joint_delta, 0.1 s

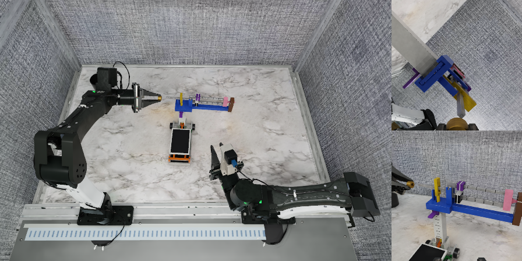R joints 88 47 19 32 71 -3, 165 -97 251, 96 29 2, 29 -96 -1, 28. L joints -5 97 71 -19 67 -91, 379 111 227, 18 -95 -27, 71 -6 70, 18. Camera -144 -15 923, 48 -2 -87, -1 -100 2

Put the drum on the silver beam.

R500500500500500500501 L490500513499478480482
